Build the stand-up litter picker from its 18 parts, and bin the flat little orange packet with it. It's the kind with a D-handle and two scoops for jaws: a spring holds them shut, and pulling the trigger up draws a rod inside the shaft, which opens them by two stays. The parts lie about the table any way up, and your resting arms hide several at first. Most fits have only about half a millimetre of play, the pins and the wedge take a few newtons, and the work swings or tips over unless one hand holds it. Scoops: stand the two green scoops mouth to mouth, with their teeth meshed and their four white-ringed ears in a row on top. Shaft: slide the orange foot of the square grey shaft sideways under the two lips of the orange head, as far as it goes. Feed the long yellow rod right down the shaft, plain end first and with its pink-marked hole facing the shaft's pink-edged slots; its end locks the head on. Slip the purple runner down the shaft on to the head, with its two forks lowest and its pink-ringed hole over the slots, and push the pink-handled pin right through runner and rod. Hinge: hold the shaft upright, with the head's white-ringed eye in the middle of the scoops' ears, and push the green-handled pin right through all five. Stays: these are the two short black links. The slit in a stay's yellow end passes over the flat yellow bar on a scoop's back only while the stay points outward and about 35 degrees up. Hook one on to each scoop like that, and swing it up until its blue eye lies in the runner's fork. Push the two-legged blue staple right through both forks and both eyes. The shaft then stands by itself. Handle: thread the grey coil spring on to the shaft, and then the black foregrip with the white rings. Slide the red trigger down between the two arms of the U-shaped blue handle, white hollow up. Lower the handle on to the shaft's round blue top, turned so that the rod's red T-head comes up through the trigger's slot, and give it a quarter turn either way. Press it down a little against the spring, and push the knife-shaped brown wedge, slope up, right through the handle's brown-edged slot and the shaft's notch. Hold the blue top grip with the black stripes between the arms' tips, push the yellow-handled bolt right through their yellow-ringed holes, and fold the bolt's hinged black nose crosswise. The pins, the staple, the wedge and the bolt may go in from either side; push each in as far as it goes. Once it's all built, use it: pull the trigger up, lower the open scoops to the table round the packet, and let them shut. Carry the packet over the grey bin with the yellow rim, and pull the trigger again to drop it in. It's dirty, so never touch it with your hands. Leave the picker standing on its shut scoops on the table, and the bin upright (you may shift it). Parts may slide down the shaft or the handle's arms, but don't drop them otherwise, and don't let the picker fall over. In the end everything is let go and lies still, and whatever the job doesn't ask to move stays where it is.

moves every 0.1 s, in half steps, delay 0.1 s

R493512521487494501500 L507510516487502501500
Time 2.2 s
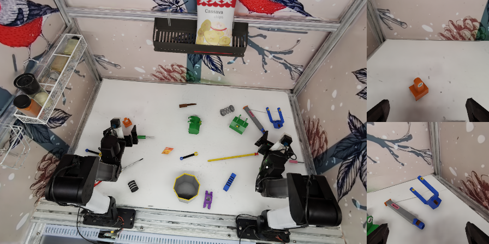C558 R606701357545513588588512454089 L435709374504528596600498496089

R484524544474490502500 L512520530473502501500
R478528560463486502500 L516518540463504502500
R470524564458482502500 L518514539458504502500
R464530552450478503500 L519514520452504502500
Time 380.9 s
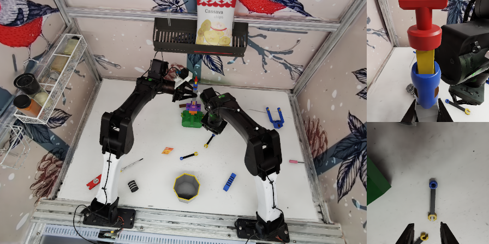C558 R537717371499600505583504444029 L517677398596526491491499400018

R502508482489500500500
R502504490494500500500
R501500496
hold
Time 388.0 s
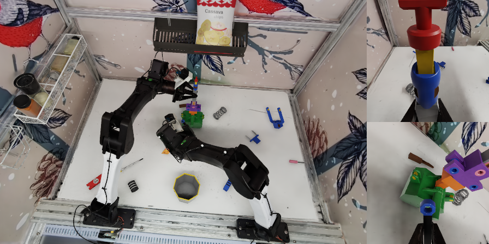C558 R505711377521547586577438515008 L517677398596526491491499400018

R436452537553486480493
R440448533553488483493
R444446529550488485492
R447446523548488487492
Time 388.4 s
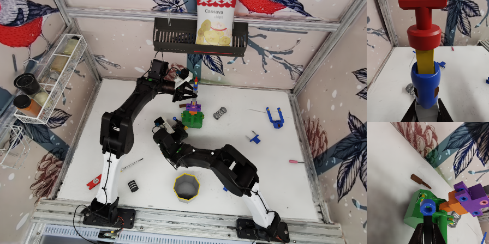C558 R497711382517527595564424510008 L517677398596526491491499400018

R453446517545488490492
R459448512540490495492
R466450511534492501492
R471452511528494506492
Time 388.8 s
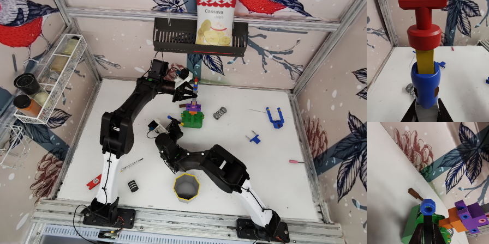C558 R493711385513512598554416503008 L517677398596526491491499400018

R471456511525494509492
R470462512524494510492
R473468512522494512492
R477472511520494512492
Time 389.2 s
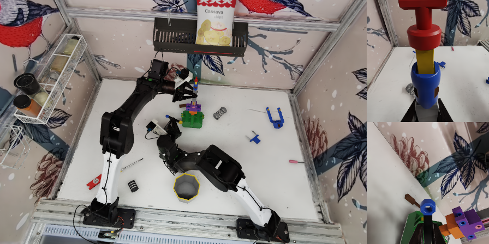C558 R491710386512505599551414498008 L517677398596526491491499400018

R481468507517494512492
R484464507514496514492
R486462505514496517492
R486464505514496517492
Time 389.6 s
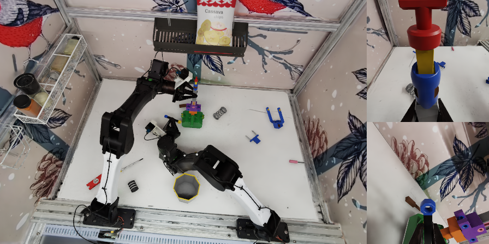C558 R490710387511503599550414497008 L517678398596526491491499400018

R487468504512496516492
R487470504511496514492
R489474503510498513492
R493482501507498510492
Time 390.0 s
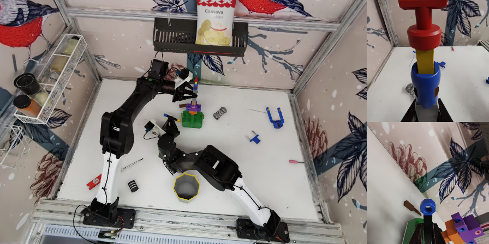C558 R489707387510500600554416495008 L517678398596526491491499400018

R497492500503500506492
hold
hold
hold
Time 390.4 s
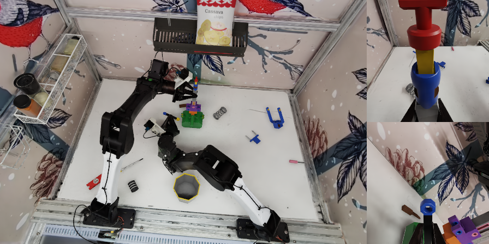C558 R488706387510498600556418493008 L517678398596526491491499400018

hold
hold
hold
hold
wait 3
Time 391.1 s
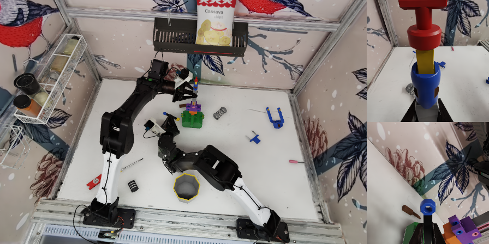C558 R488706387510498600557418493008 L517678398596526491491499400018

hold
hold
hold
hold
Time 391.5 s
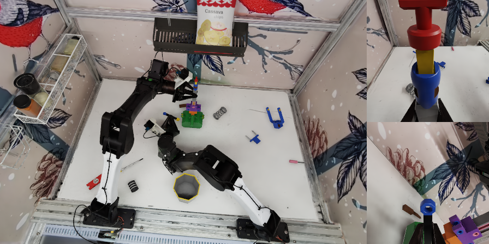C558 R488706387510499600556417494008 L517678398596526491491499400018

hold
R500502511
R501506524
R501510535
R503512541
R508514545
R510512545497500497492
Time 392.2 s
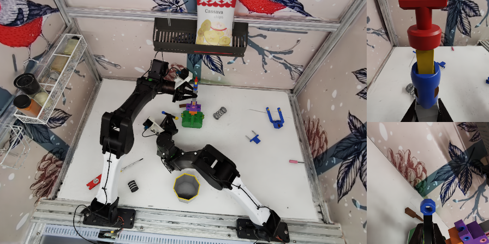C558 R487708391510499600556418494008 L517678398596526491491499400018

R508508534
R504506527
R502506526
R504508527
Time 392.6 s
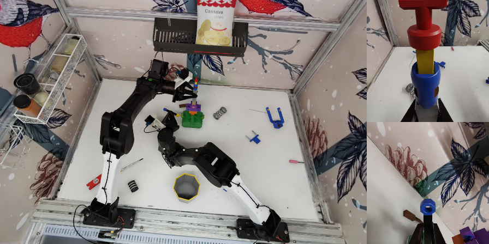C558 R488709396510500599556417494008 L517678398596526491491499400018

R504508524
R512508519
R517508514
R518508510
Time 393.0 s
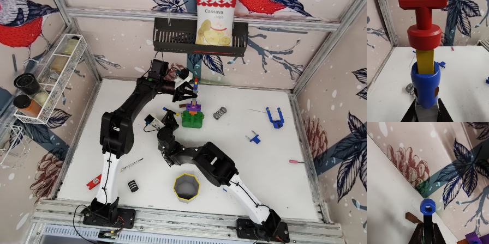C558 R488710397510500600555417495008 L517678398596526491491499400018

R515508507
R513508504
R513508504
R513508504
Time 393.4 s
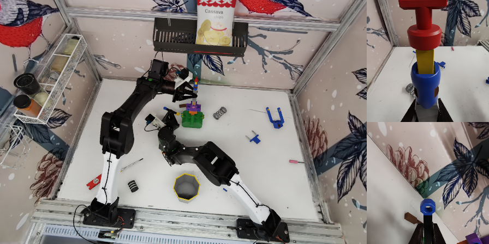C558 R488711398509500600555417495008 L517678398596526491491499400018

R511504503
R508500503
hold
hold
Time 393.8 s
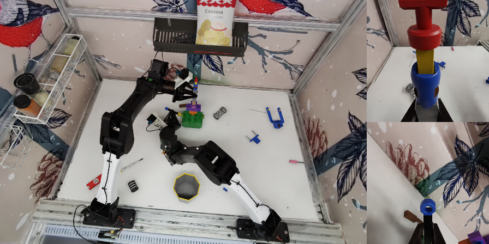C558 R490712398509500600555417495008 L517678398596526491491499400018

hold
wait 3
R503500500
R506498503500500497492
R507498502
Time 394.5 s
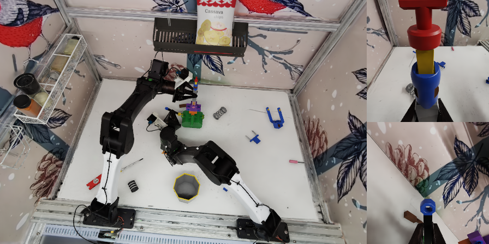C558 R490712398509500600555417495008 L517678398596526491491499400018

R507498502
R508498503
R510498504
R510500504
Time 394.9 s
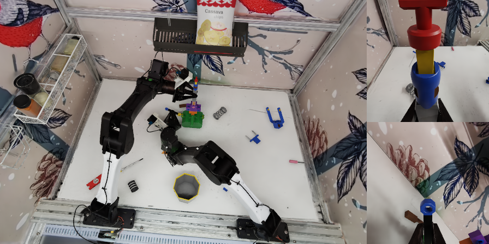C558 R490712398508500600556417495008 L517678398596526491491499400018

R511502506
R513504504
R514504506
R515504505
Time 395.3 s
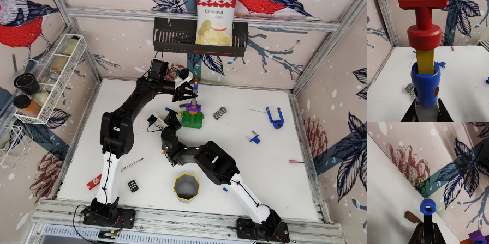C558 R490712398507499600556417495008 L517678398596526491491499400018

R515504505
R515506505499504496492
R515508505499506496492
R515508505497506494492
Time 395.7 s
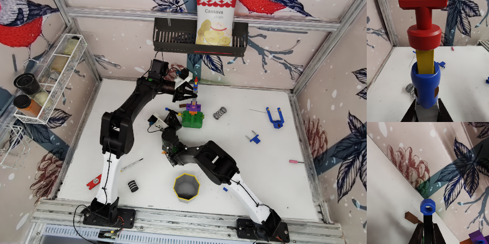C558 R490712398507499600557418495008 L518678398596526491491499400018

R515508505497506494492
R515508505497506494492
R515508505497506494492
R515508505497506494492
R514508503497506494492
R514508503496504496492
R511506503497504497492
R510506502
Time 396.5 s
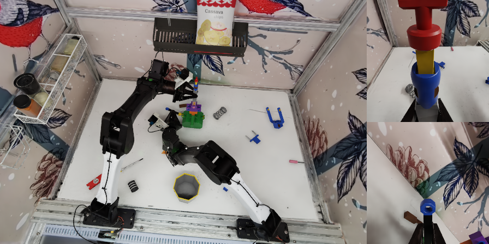C558 R491712398507498600556417495008 L518677397596526491490499400018

R510506502
R507506502
R507506502
R507506502
R506506500
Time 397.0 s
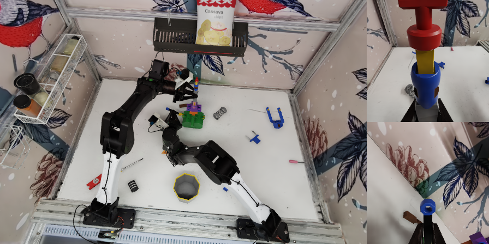C558 R492713399508499600555417495008 L518677397596526490490499400018

hold
hold
hold
L499502504
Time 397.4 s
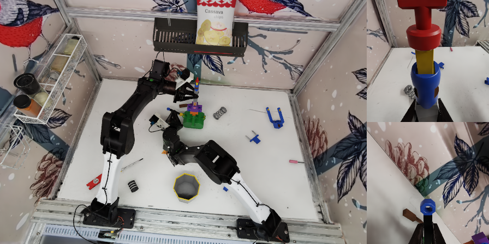C558 R492714399509500600554416496008 L519677397596526490489499401018

R497494500 L499502504
R497486500504500504492 L499502504
R496484501506500506492 L499502504
R496484501506500506492 L499502504
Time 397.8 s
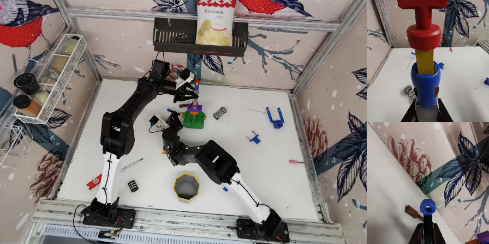C558 R492715399509502600553415497008 L519677397596525490489499401018

R496480499504500504492 L499502504
R496476499504502504492 L499502504
R496472499504504504492 L499502504
R496468499503504503492 L499502504
R492468500503504503492
R487466501503504503492
R492470500504504504492
R496474499504502504492
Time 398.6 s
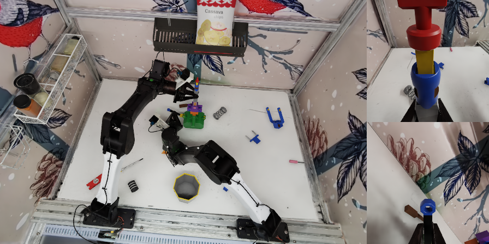C558 R492714399511502599553415496008 L519677397596526490489499401018

R496478499
R496480499
R496480499
R496480499
R496480499
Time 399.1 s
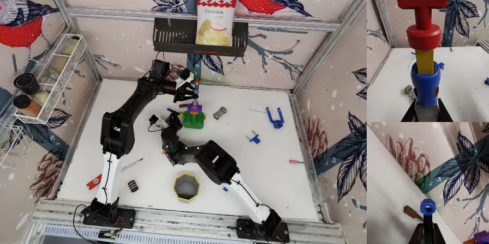C558 R492714399511502599553415496008 L519677397596526490490499401018

R496480499
R496480499
R496480499
R499480499
R497480500
R497482500
R497482500
R499482501
R499484501
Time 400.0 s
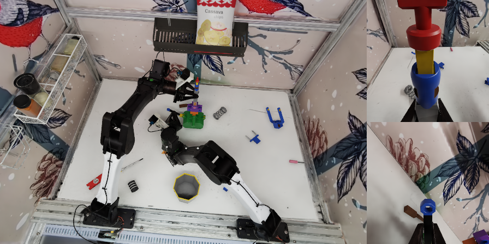C558 R492714398511502599553415495008 L519677397596526490490499401018

R499486501
R499492501
hold
hold
